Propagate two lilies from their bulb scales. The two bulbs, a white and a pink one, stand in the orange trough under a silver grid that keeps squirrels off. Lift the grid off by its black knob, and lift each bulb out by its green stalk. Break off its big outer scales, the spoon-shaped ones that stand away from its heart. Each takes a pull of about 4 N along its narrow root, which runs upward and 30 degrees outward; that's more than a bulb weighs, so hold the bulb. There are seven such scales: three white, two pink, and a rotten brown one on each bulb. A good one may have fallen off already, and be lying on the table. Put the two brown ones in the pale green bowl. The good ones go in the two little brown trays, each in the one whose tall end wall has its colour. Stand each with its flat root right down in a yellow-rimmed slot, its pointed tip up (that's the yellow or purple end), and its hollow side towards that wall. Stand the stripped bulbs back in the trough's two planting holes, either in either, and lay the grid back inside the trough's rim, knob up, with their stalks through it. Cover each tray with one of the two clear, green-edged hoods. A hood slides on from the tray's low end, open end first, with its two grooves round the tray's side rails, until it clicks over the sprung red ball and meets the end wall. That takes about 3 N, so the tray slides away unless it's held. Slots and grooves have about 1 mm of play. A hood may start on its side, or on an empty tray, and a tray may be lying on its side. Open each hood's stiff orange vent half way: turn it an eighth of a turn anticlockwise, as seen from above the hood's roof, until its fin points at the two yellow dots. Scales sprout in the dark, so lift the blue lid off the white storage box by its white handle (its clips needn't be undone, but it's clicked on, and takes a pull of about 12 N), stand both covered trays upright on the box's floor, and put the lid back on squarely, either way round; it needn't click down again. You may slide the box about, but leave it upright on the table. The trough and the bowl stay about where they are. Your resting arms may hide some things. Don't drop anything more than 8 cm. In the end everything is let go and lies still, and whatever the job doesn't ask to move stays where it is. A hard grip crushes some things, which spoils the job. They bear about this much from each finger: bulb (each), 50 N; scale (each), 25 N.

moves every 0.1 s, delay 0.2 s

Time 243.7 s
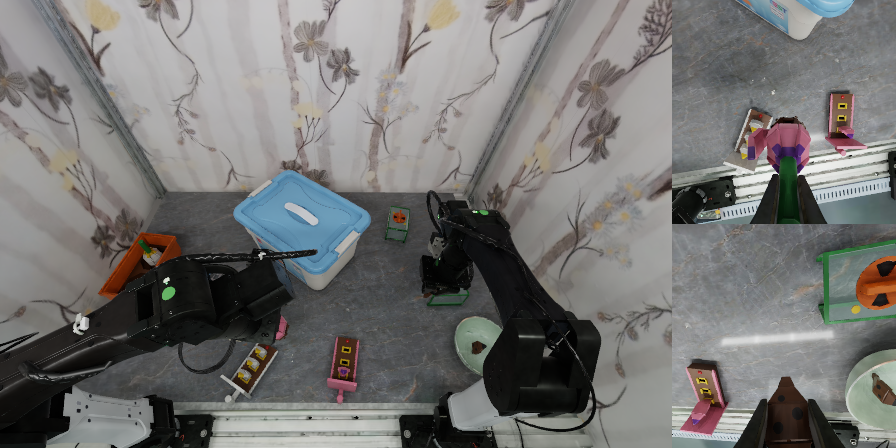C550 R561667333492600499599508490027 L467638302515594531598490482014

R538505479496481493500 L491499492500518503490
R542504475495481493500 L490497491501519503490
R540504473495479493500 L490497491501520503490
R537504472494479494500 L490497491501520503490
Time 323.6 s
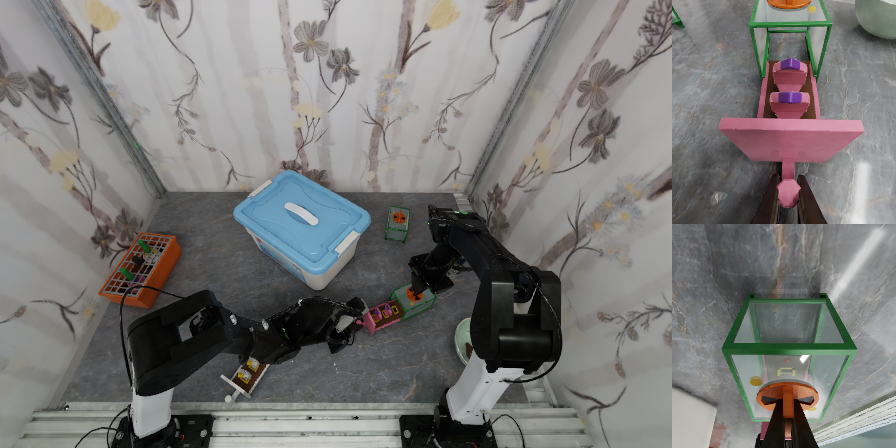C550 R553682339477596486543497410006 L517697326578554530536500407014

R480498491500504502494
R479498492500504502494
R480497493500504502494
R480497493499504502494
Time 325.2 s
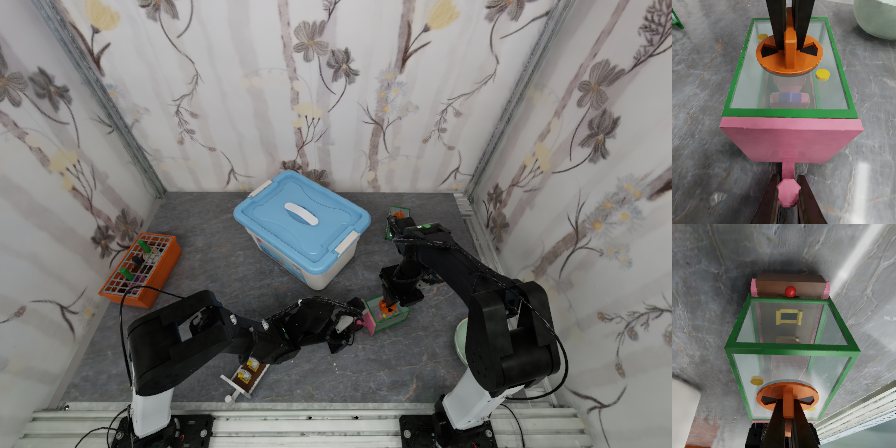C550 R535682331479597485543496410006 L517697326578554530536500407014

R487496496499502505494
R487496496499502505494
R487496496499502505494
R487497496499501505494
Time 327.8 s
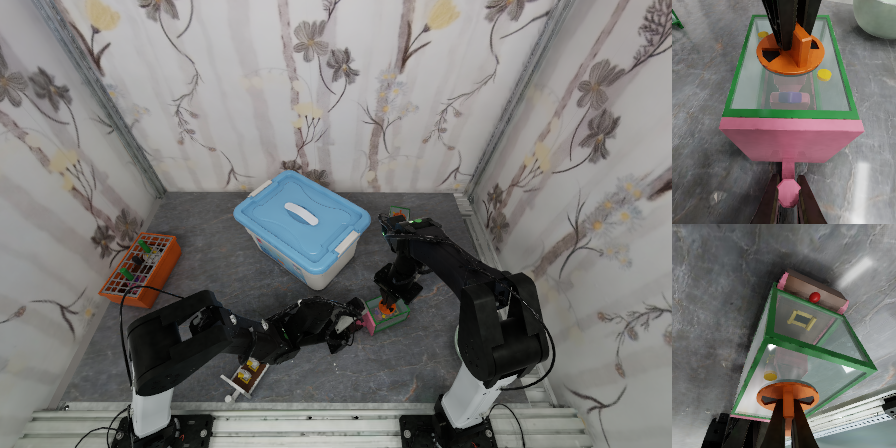C550 R535682331487597480574496433006 L517697326579554530536500407014

R499500498498469501494
R499500498498477501494
R499500499498484501494
R499501499498491501494
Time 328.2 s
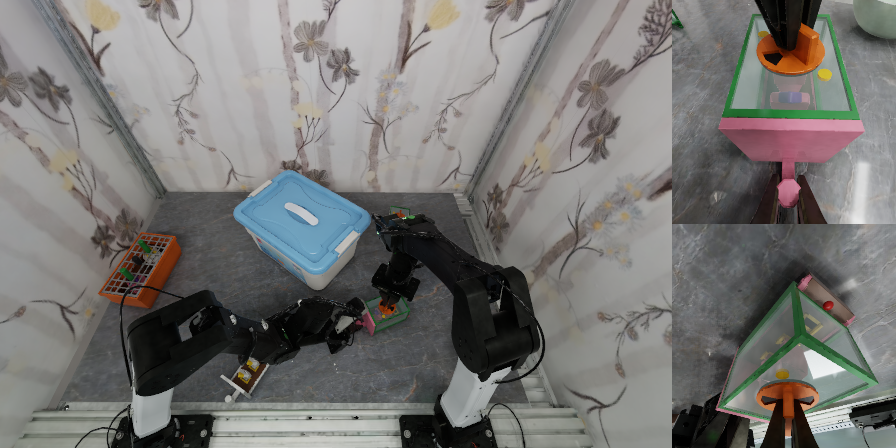C550 R535682331493597477589496454006 L517697326579554530536500407014

R499501499498494501494
R499500499498496501494
R499501499498496501494
R499500499498497500494
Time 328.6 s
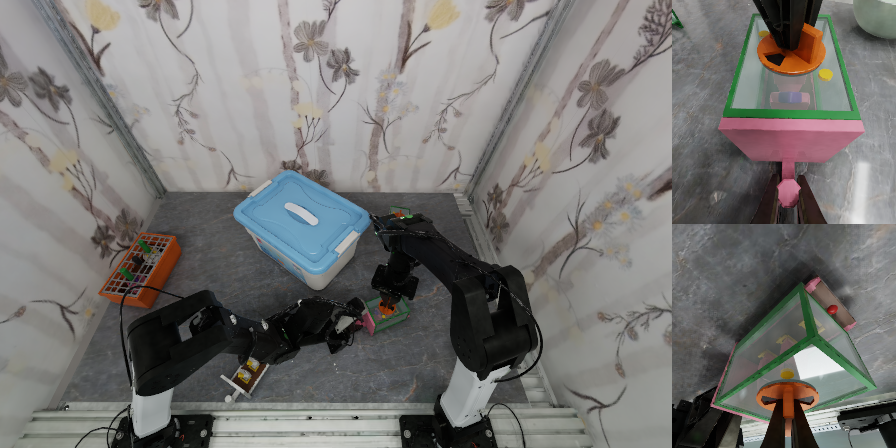C550 R535682330494597477592496461006 L517697326579554530536500407014

hold
hold
hold
hold
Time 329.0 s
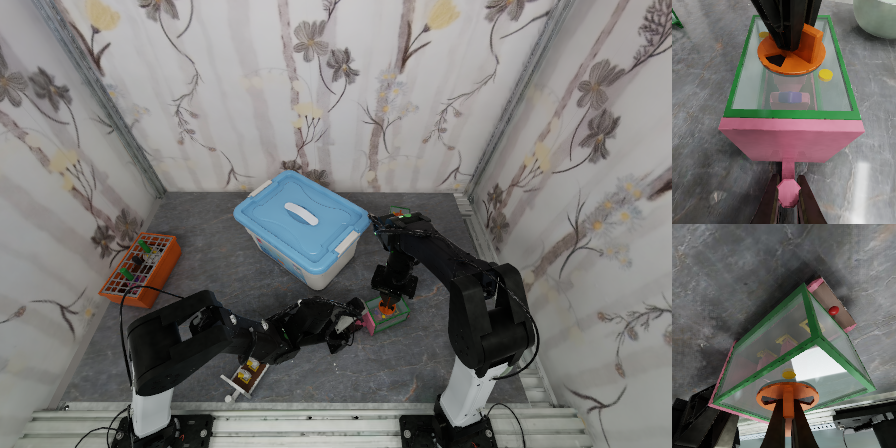C550 R535682330495597475593495464006 L517697326579554530536500407014

R499500499499501501518 L500501501500499501515
R499500499499501501518 L500501501500499501515
R499500500500501500515 L500500501500499500513
R505500505502501499500 L508486509504498495500
R508500507503502498500 L507487508504498495500
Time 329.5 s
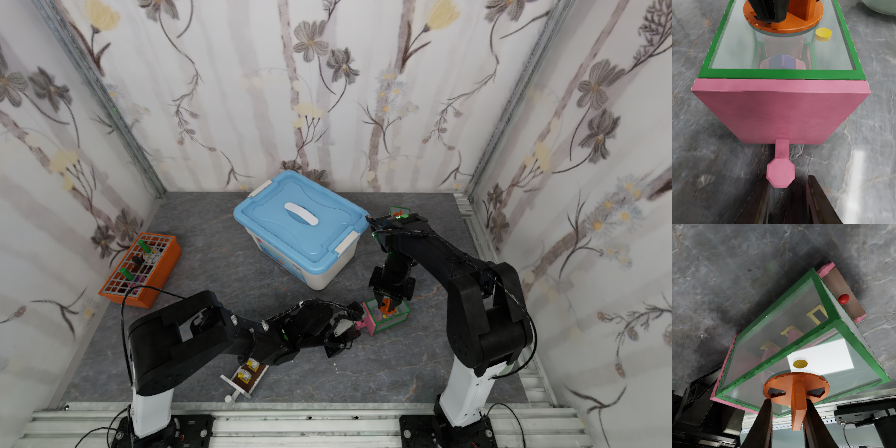C550 R533682329493596472594496466022 L515701324576560527535498406027

R507500507503502498500 L507487508504498495500
R506480508505501499500 L502464507505498493500
R506461509508501500500 L498441506506498491500
R505459513506500499500 L493436502505497492500
R505465511503500498500 L496431503505497490500
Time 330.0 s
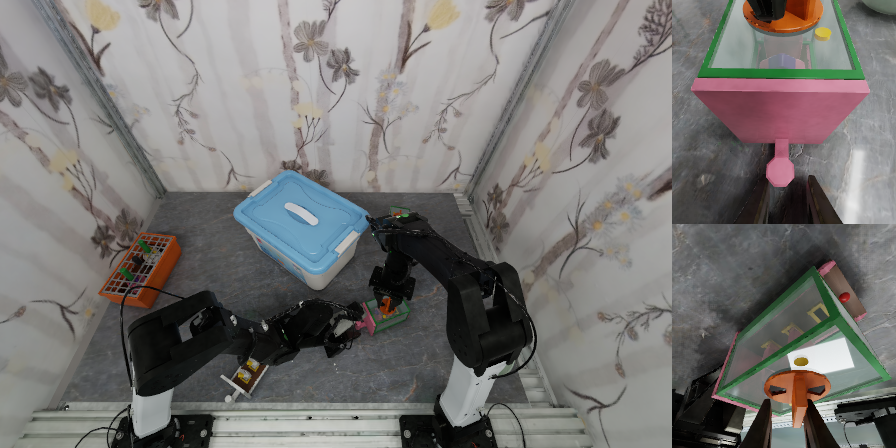C550 R533680330493596473594497465023 L514701323575561526535498406028

R507479520504498497500 L498435499503495491500
R509492529506497497500 L496444491498493494500
R509500532507497497500 L496451489497493495500
R509503538510496497500 L492453488497491495500
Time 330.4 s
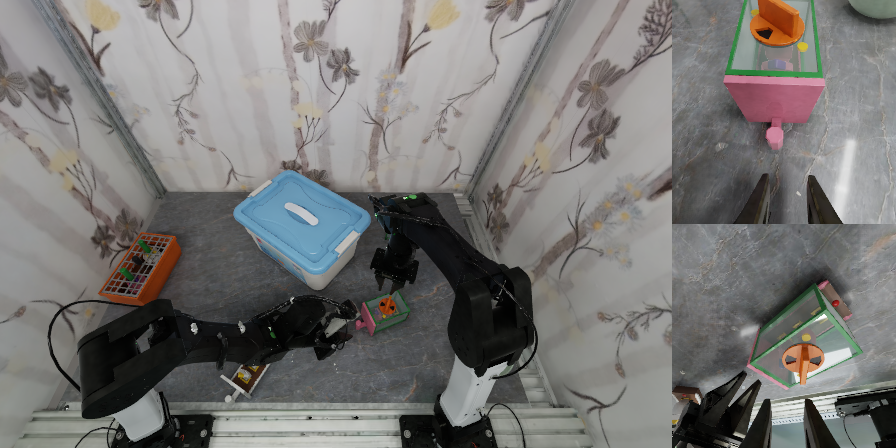C550 R533670336492598481594500465023 L508692318572566523536494407028

R508501544513496497500 L488455489496489496500
R508501550516495497500 L485455488496488497500
R509501553516495497500 L483455487497487497500
R511501554516496496500 L481457488497487498500
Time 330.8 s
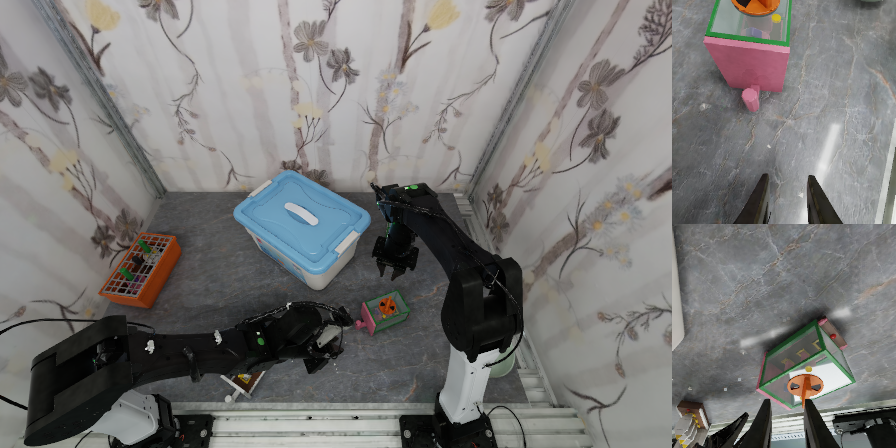C550 R535670347495599488595501467023 L502688308565574517540486409028

R511500554517496496500 L479460488497487498500
R512499554517496495500 L476463490498486498500
R513497554517496495500 L475465490499486498500
R513497555518497495500 L475466491499487498500
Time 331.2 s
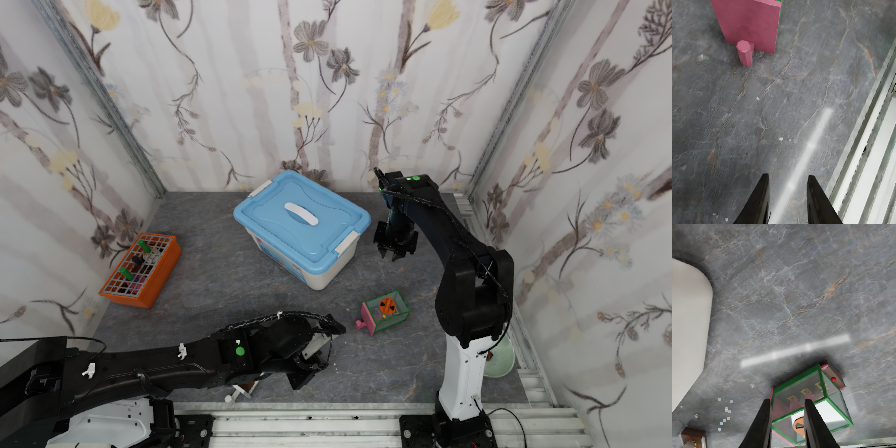C550 R537670361497600501596503471023 L492683298557581514548481415028

R515497556518497494500 L474468493500487498500
R516498555518497494500 L473469494501487498500
R516497557518497494500 L473470494502487498500
R517499556518498493500 L471472495502487498500
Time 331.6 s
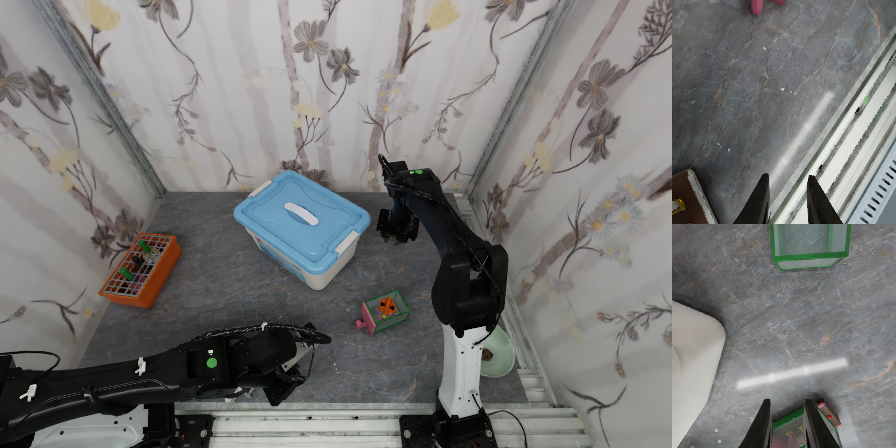C550 R541670375500599515597503474023 L480679290547587512557480421028

R518500556519498493500 L470474496502487498500
R518502555519499492500 L470476497503487498500
R518502551518499493500 L469480498504488498500
R517501549517499493500 L469483499504488498500
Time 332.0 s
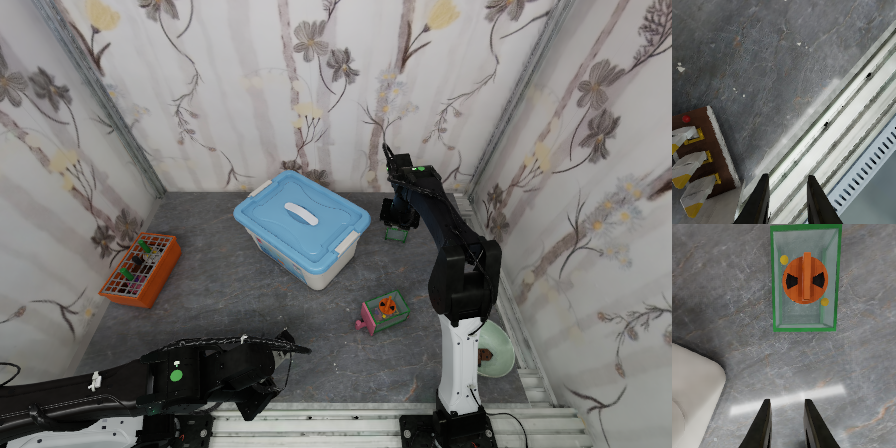C550 R545672388505596527597502477023 L466676283538592511565482426028

R516501546516500494500 L469485501504487499500
R514500541515500494500 L471492503505486500500
R512499536514500495500 L473499505505485501500
R510498531512500496500 L477504507506486501500
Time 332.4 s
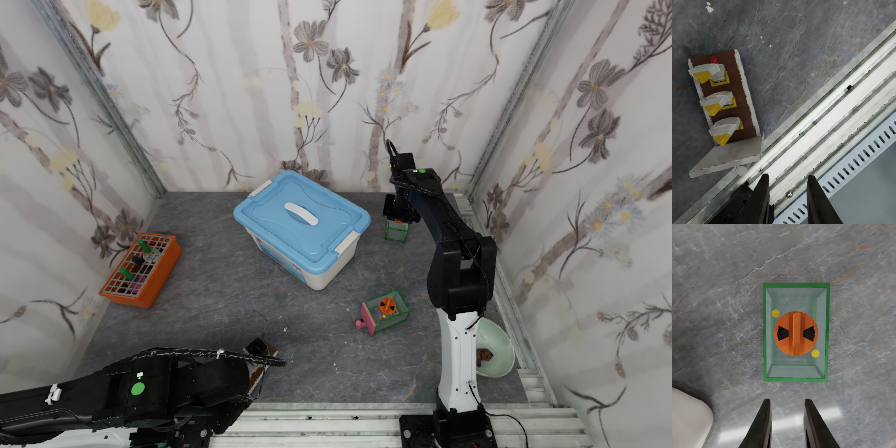C550 R549675399509592537597499478023 L452675277528595510572486432028

R508497525510500497500 L490498510506488497500
R506498519508501498500 L500499513507490494500
R505496516507501498500 L506500514508490493500
R504496515507501498500 L508502514508491493500
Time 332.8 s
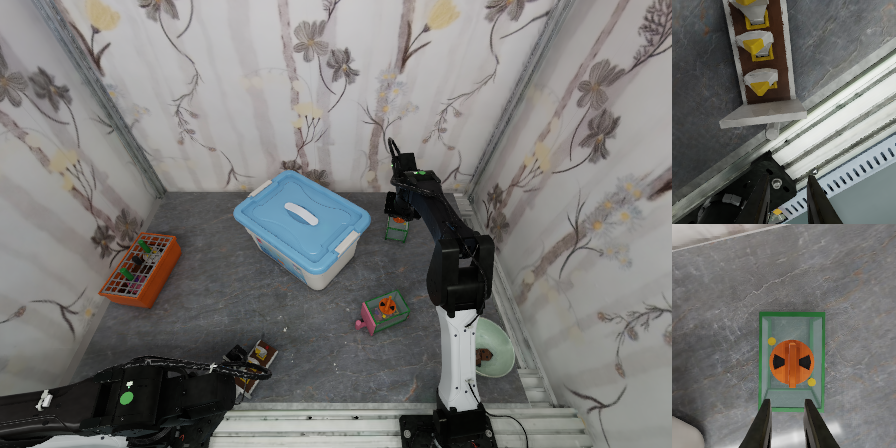C550 R551676404511590543598498478023 L440679275514598511579495439028

R504496513506501498500 L512500515508492491500
R503496513506501499500 L516497515509493489500
R503498510505501499500 L518496515509494489500
R502499507503500499500 L520495515509495488500
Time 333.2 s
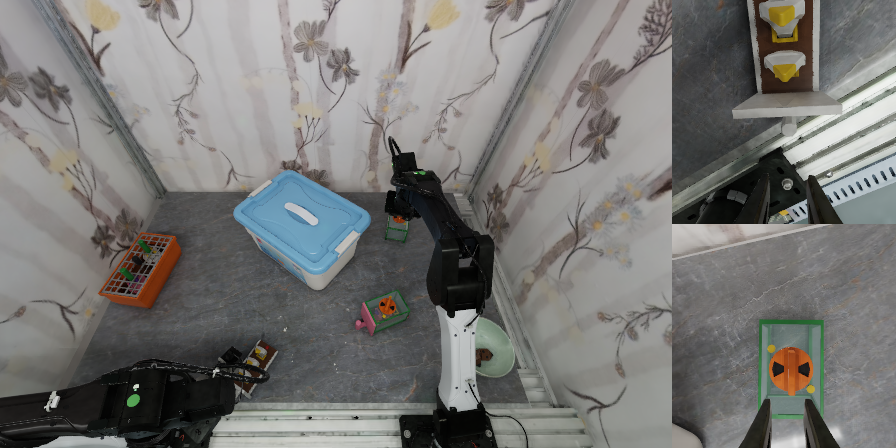C550 R552675406512588545598498478023 L436683274507599511583500444028

R502501504 L521495515509495488500
R501502501 L520497515508495489500
R500502499 L520498515508496489500
L519496514508496489500
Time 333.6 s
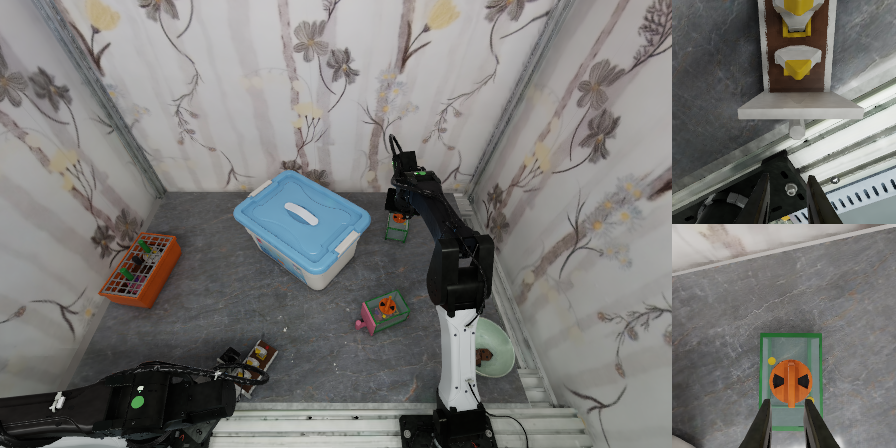C550 R552675408513587548597498478023 L435685275506599513585502447028

L521493514508497488500
L523490515508497487500
L523490515508497487500
L523490515508498487500
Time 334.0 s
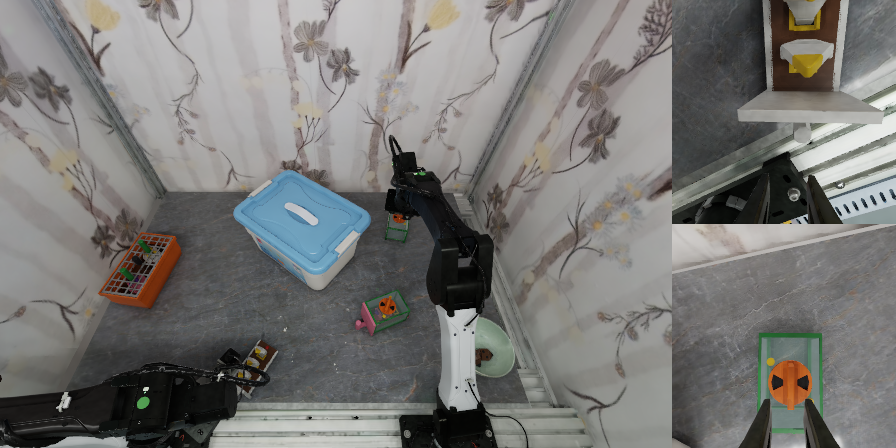C550 R552675408513587548597498478023 L434687275504599512585503448028

L523490514508498487500
L522490513507498488500
L519492510506498490500
L516493507504499492500
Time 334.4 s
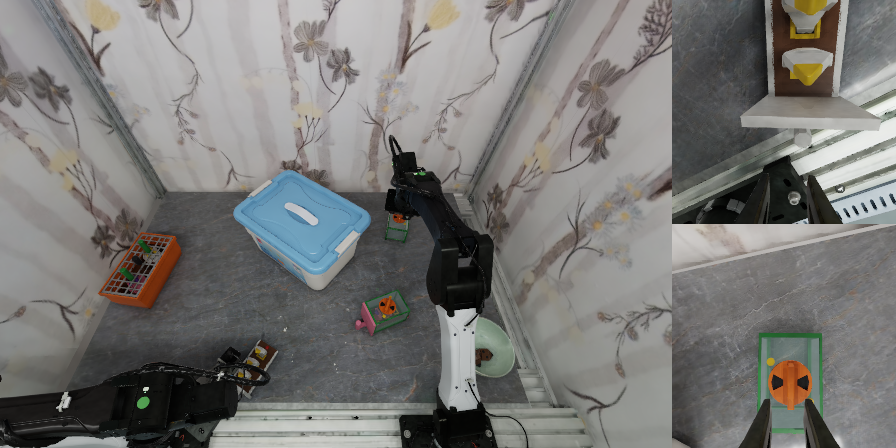C550 R552675408513587548597498478023 L435686276506599516586503448028

L512494504502499494500
L508495502501500496500
L505496500
L502498500
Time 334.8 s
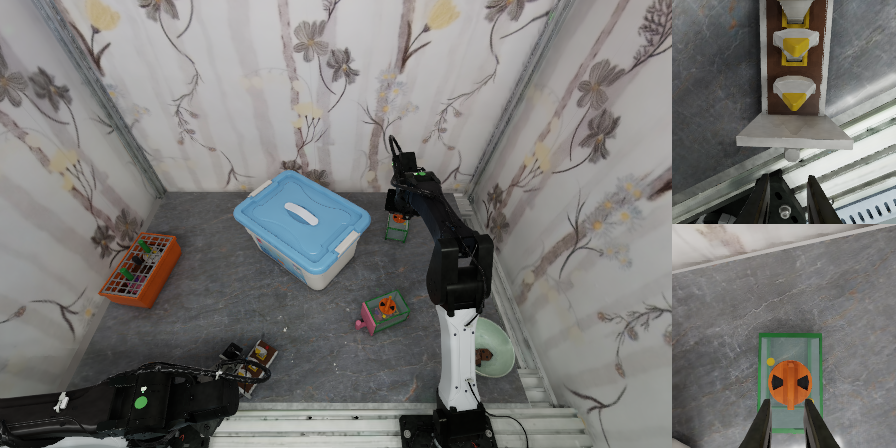C550 R552675408513587548597498478023 L439686278512597520586500450028

hold
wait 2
R502510503501501501500 L499507500
R503518506 L500513501
R504524508 L499517501
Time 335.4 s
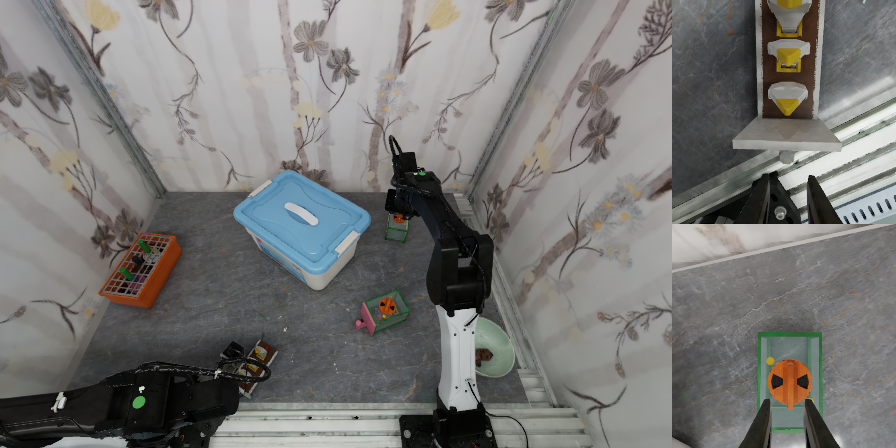C550 R553676408513587548597497478023 L440685278513597520586499450028

R504520510 L497519500
R503518510 L498519500498501502500
R502518508 L499518500
R501518506 L499518500498502502500
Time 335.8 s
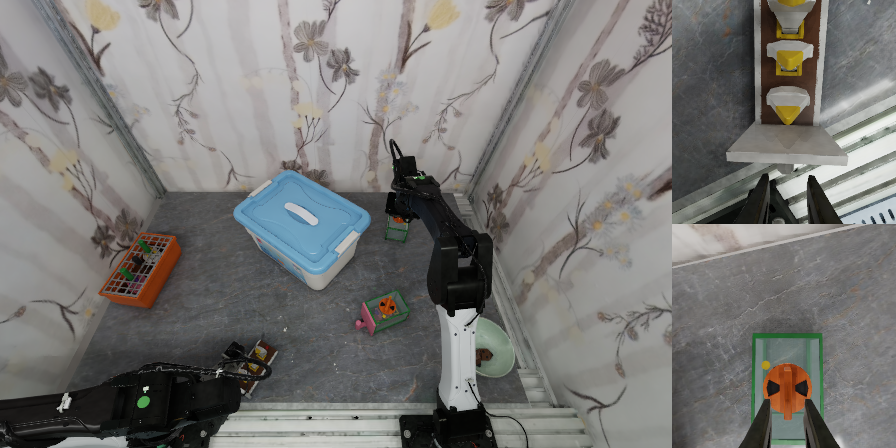C550 R553679409513587548597498477023 L440688279514597521587498451028

R501517505 L498518498498503502500
R501516504 L498517497498502502500
R501516504 L498515497497502501500
R501515503499500501492 L497515497497502502500
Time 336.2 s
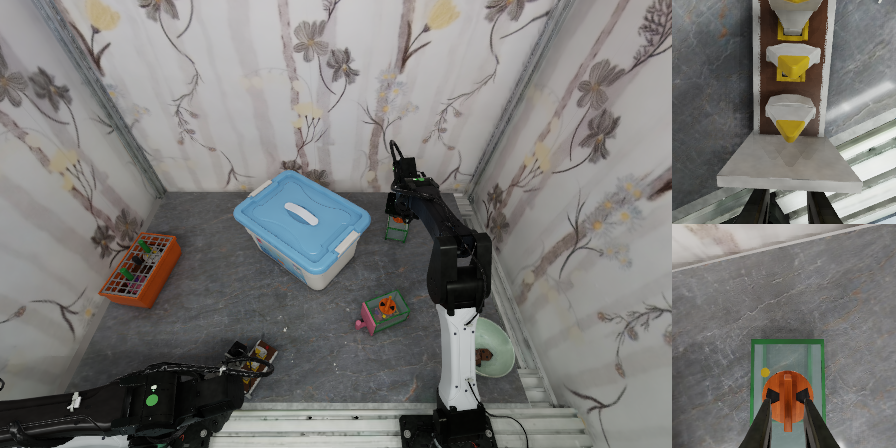C550 R554680410513586549597498477023 L441691280514597521587498451028

R501515503499500501492 L497516496497502502500
R501515503499500501489 L497514495498502502500
R500514503499500501493 L496512495498502502500
R500513502 L496509496498502501500
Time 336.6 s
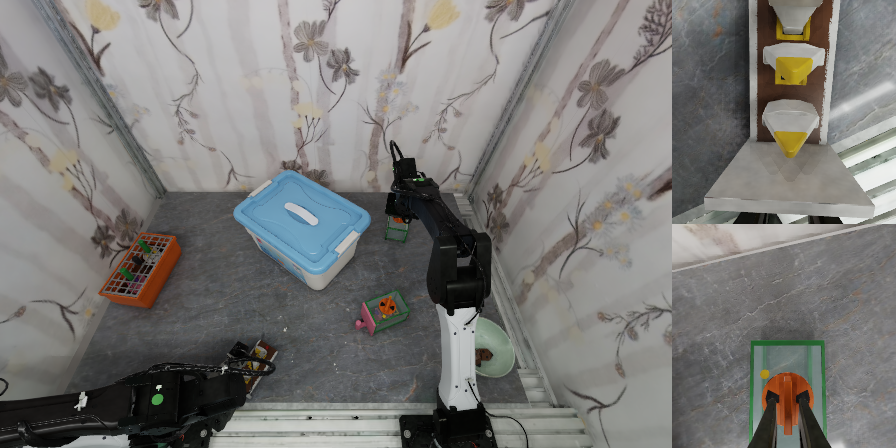C550 R554680410513586550597498477014 L441693281514597521587498451028

R499508501 L496508495498502502500
R499502500 L495508495497502502500
R500498501 L495508495497502503500
R500497501501500500491 L496506496498502502490
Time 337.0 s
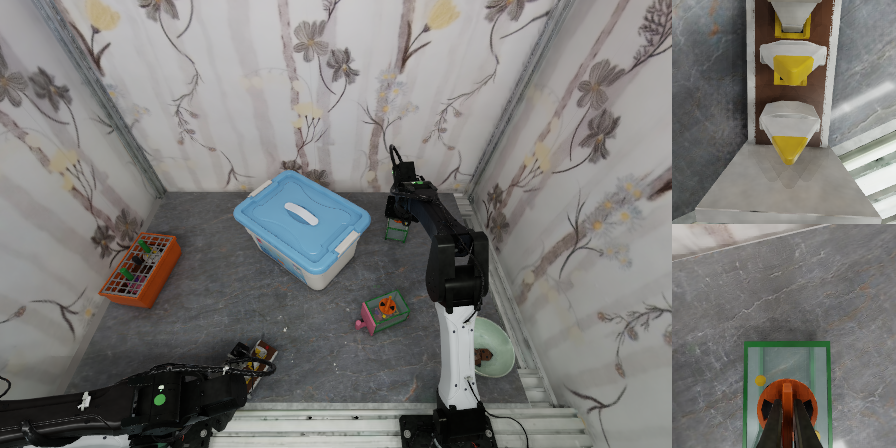C550 R554684410513587548597498477009 L441694281514597521587498451028

R500497500501500500491 L498504497498501501490
R500497500500500500494 L499502498499501501495
R500497500500500500495
R500497500500500500495
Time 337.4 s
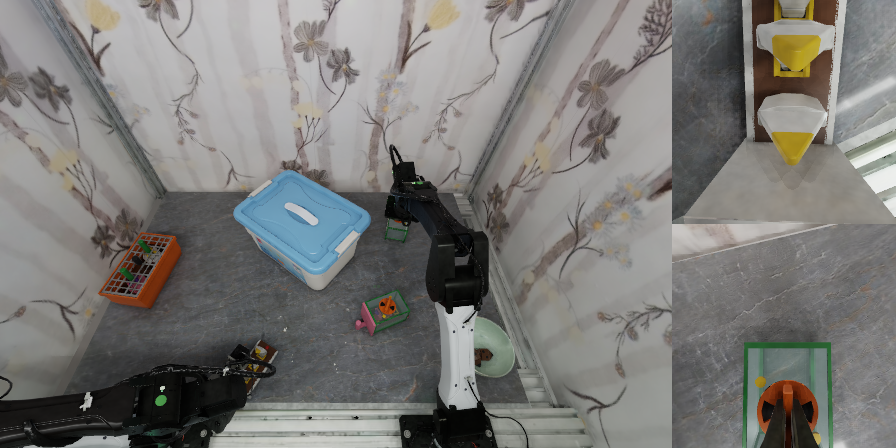C550 R554684410513587548597499477006 L440696280513597519587498450018

R500497500
R500497500 L500500500500500500482
R500497500 L500500500500500500482
R500498500 L500500500500500500487
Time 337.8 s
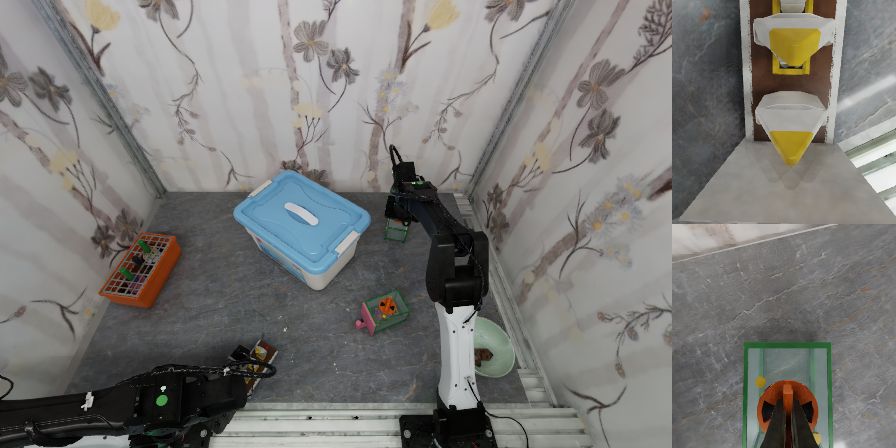C550 R554685410513587548597499477006 L440696280513597519587498450016

R500498500 L500500500500500500487
R500498500 L500500500500500500487
R500498500
R500498500
R500498500
R500498500
R500498501
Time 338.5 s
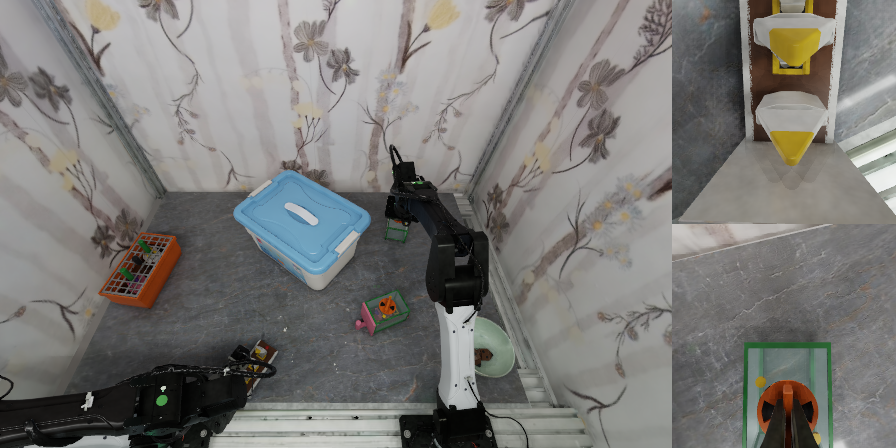C550 R554684410513587548597498477006 L440696280513597519586498450014

R500498501
R500498501
R500498501
R500498501
R500498501
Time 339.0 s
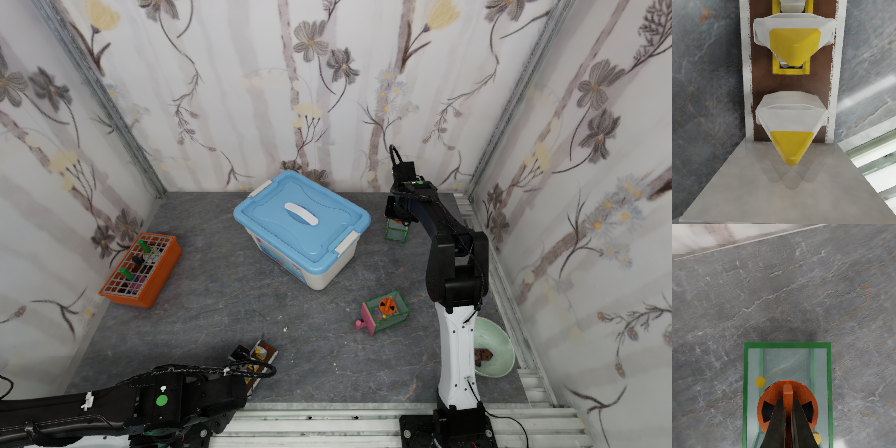C550 R554684410513587548597498477006 L440696280513597519586498450014

R500498501
R500498501
hold
L501486501501500498490
R500498501 L502471501501500496490
R500498501 L503456502500504500490
L506444504500507502490
L510454508499515504490
L508470510498520506490
L506484510497525507490
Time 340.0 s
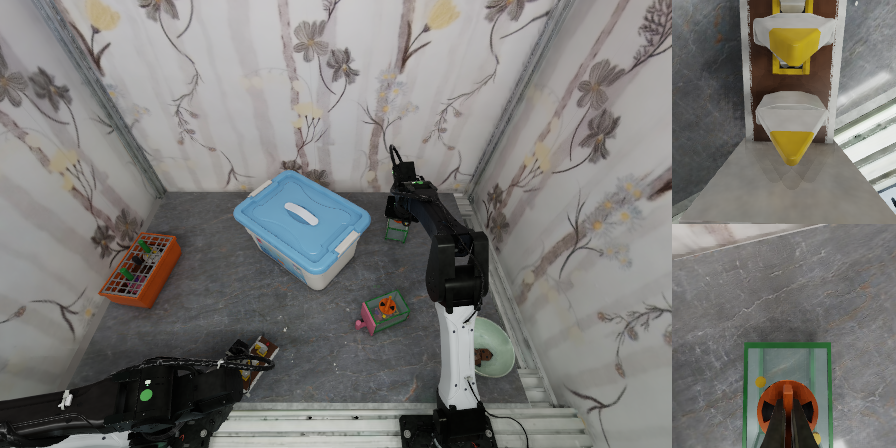C550 R554684410513587548597498477006 L442684280515597517584497446014

L510486511497529505490
L517484513498531501490
L521483516499532498490
L522487518499532497490
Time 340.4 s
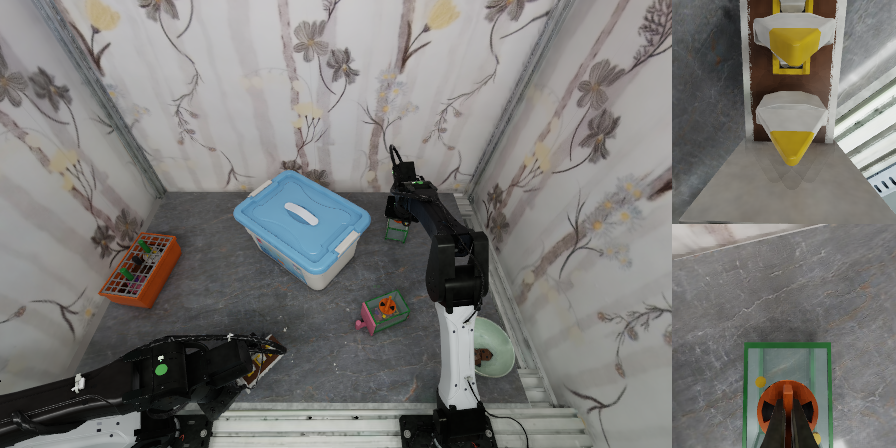C550 R554684410513587548597498477006 L443680284507599509572501430014

L523490520499532495490
L524494523500532493490
L525497526501532491490
L526500528502533490490
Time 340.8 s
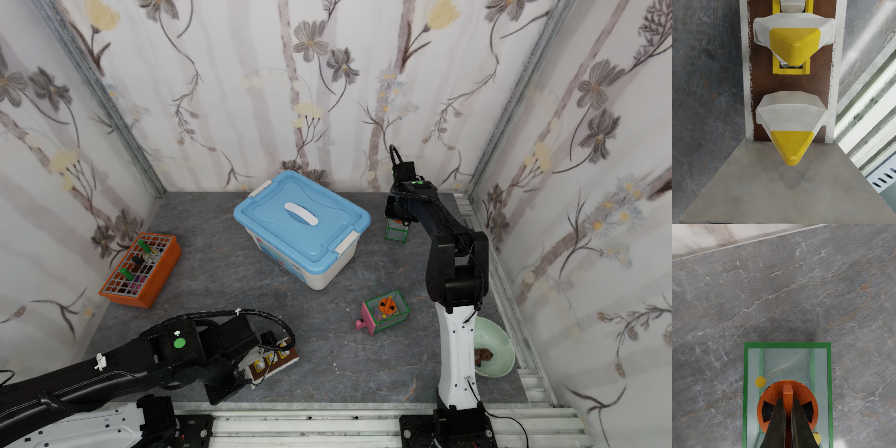C550 R554684410513587548597498477006 L446679289506600502550499413014

L526503529502533489490
L525504531503533487490
L524505532504532486490
L523506532505531485490
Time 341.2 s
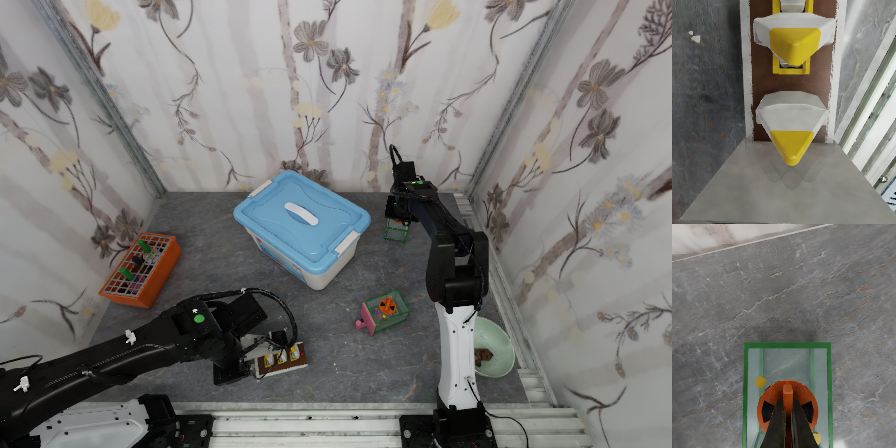C550 R554684410513587548597498477006 L449683297508600496524494403014

L522506530505529486490
L520501522504522487490
L518502515504516489490
L517503510503511490490
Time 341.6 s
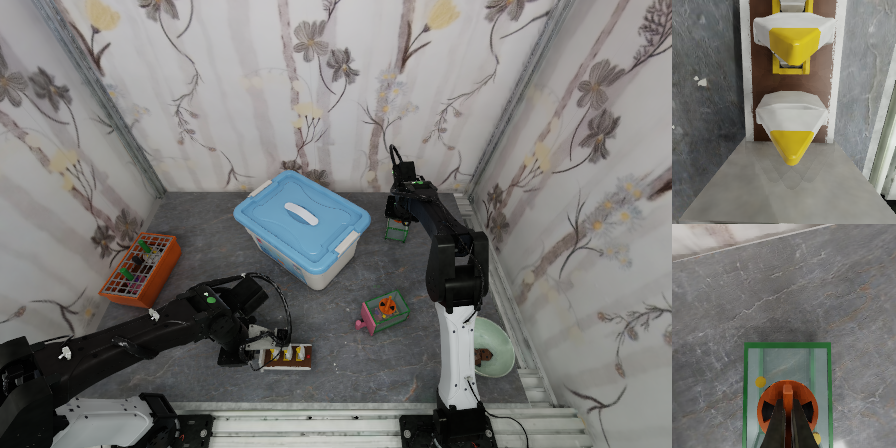C550 R554684410513587548597498477006 L451689305513599493498494400014

L515506508502507491490
L511509505500505493490
L509506503499503494490
L510504502500502494490
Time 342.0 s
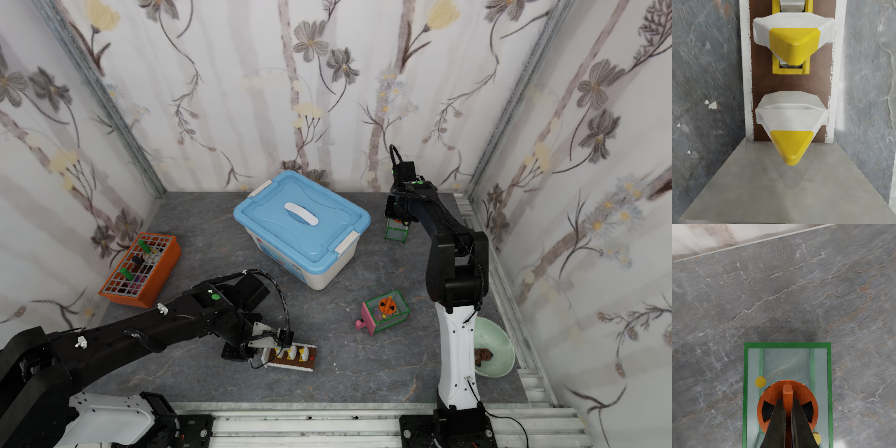C550 R554684410513587548597498477006 L453692309517598495487497401014

L510504502500501493490
L509505501499500494490
L509505500499500494490
L507506500498500496490
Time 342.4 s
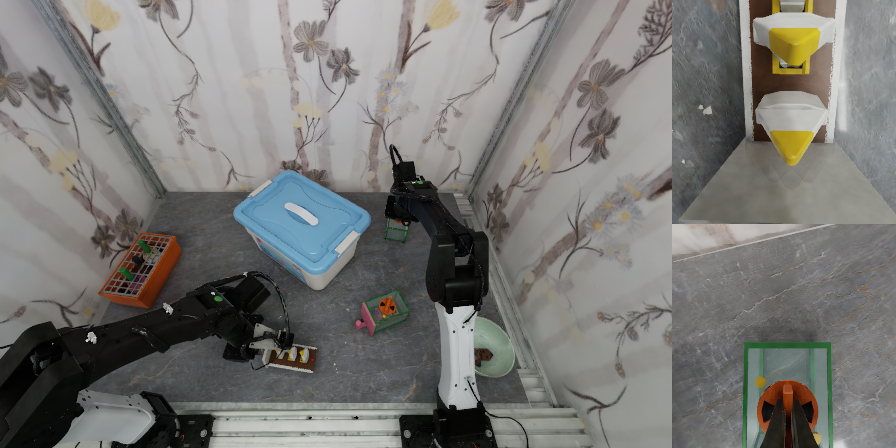C550 R554684410513587548597498477006 L454694309518598495485498401014

L505505500498500497490
L503503500
L502502500
hold
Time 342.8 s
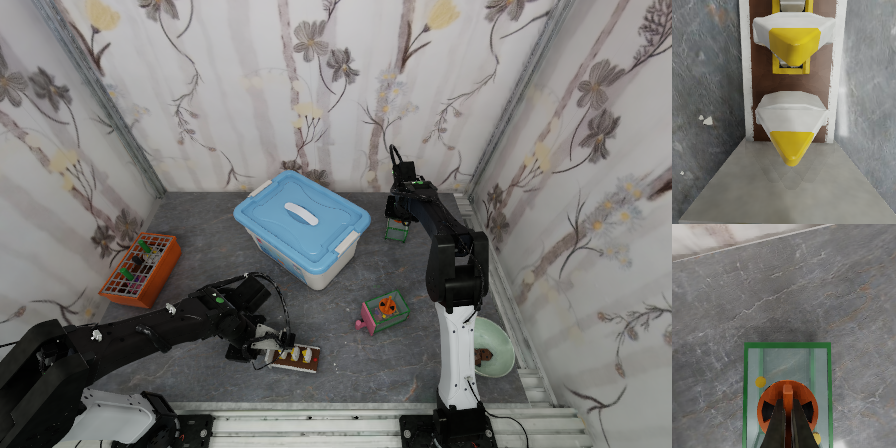C550 R554684410513587548597498477006 L456696309521598495485498401014

hold
hold
hold
hold
hold
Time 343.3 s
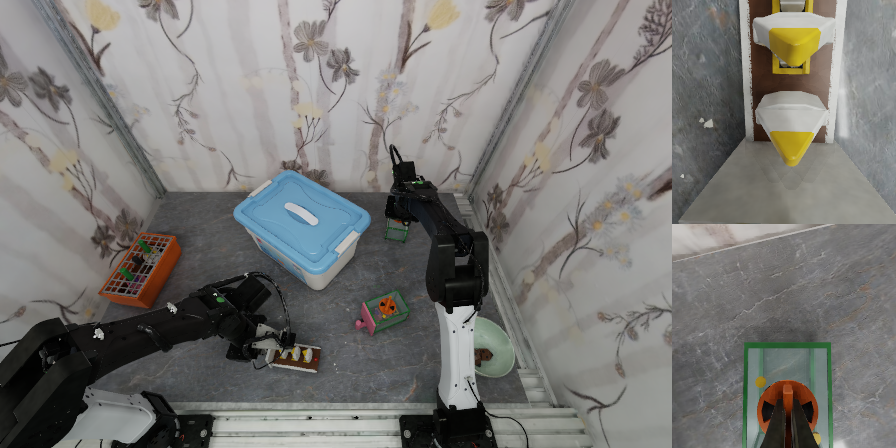C550 R554684410513587548597498477006 L456696309522597495485498401014

hold
R500488500 L500500499500500500515
R500475500 L500500499500500500515
R498452492502499500494 L499483500501500498513
R497436485504499500494 L498464501503500497500
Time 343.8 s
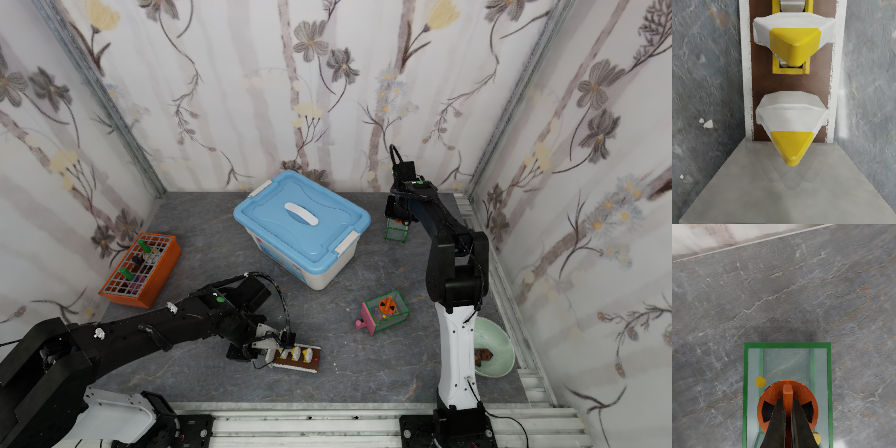C550 R554683410513587548597498477006 L456696309522597494485498401021

R496440472502498500494 L499458502503500496500
R495447467501497500494 L500457502502501496500
R494459464499496499494 L499466498499502497500
R494481468495496499494 L496476495498502499500
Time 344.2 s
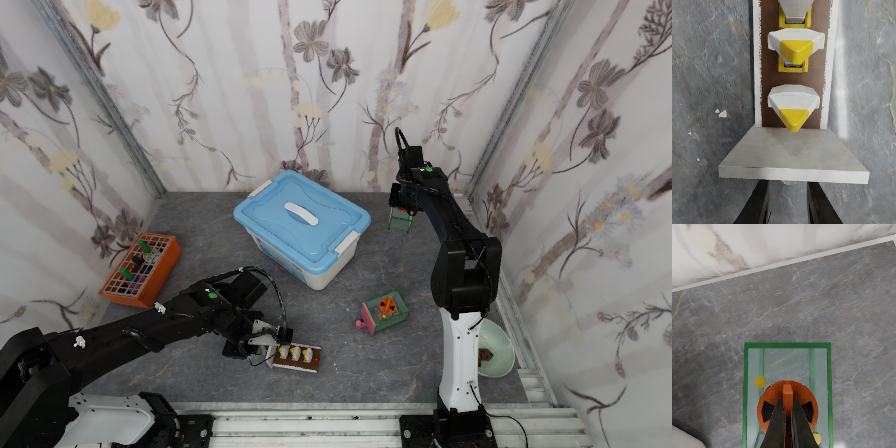C550 R554665407512584553597500477006 L456689310524597496486500401028

R490494466492494499494 L497473492495503497500
R486499462491492499494 L498467492494504493500
R484497455491490498494 L500461493493505490500
R485492462494491499494 L500466492494505491500
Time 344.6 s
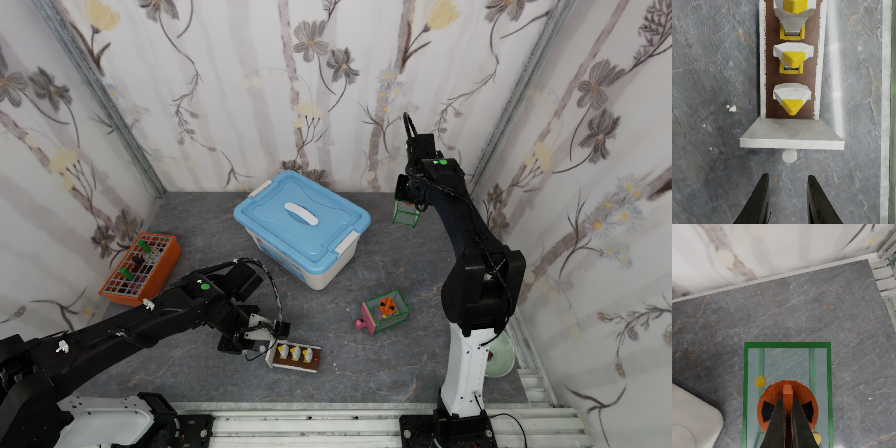C550 R554653399511583555598501479006 L455683310525597492485496401028

R483488463495489499494 L501472488492506489500
R482492463495486499494 L501477486491506487500
R479498457493484498494 L501477487490506485500
R483504466493487498494 L503480489493506488500
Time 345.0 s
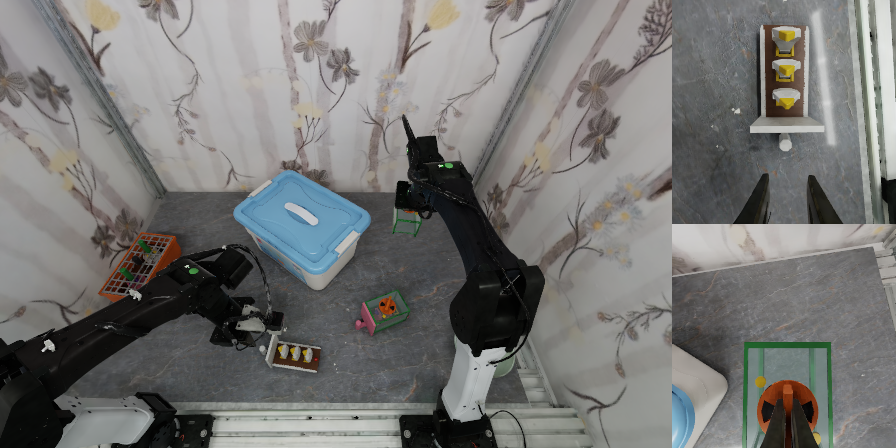C550 R551647388507584554599500487006 L454676310533593485483490402028

R480504466493484498494 L505483490494506486500
R479505465493482498494 L505487491493505483500
R479508463492481498494 L504489492493504482500
R477506459493479498494 L503492492493503481500
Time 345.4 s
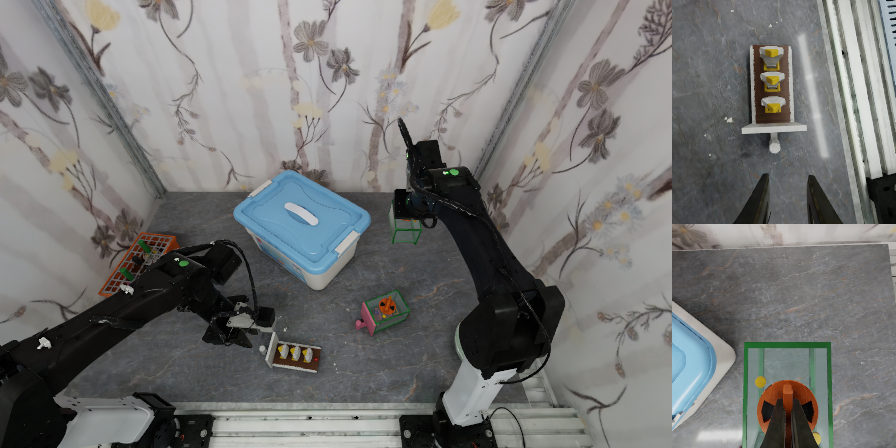C550 R547644378502585552600498499006 L454673308543588477478486403028

R477505457494478498495 L504494490494503479500
R479507459494480498494 L505494490495502480500
R479507458494479499494 L505496494497501479500
R480509457494478499494 L507498499498500477500
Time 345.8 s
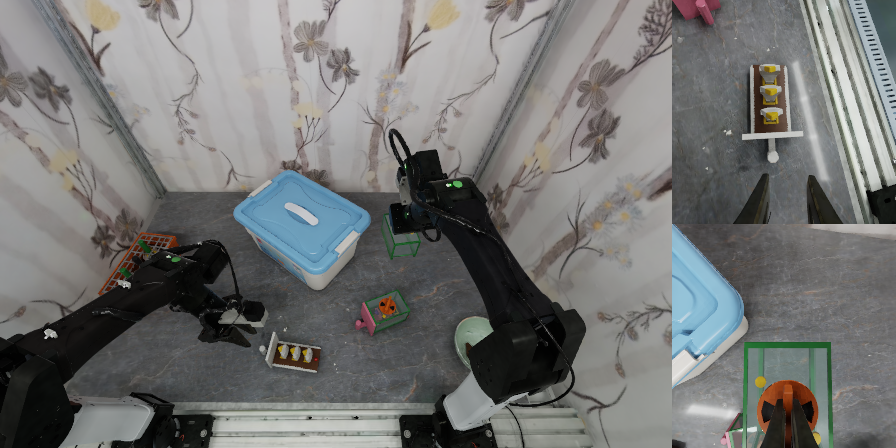C550 R542643366494587549598497517006 L454673308557578473476484404028

R482511460493480499494 L506500501499499479500
R482511457494478499494 L505505504502498478500
R482511455494477499494 L505508506504497477500
R483513457494479499494 L504509507504497479500
